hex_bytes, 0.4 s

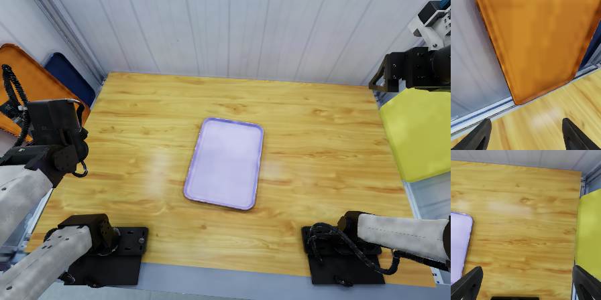R 355 316 313, -2 89 45, 100 1 2, 94. L -446 457 268, -75 49 45, 51 0 86, 74. Camera 615, 0 89 45, 100 0 0

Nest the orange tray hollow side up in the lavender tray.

8008008008008008000008497C98508618657BD34F
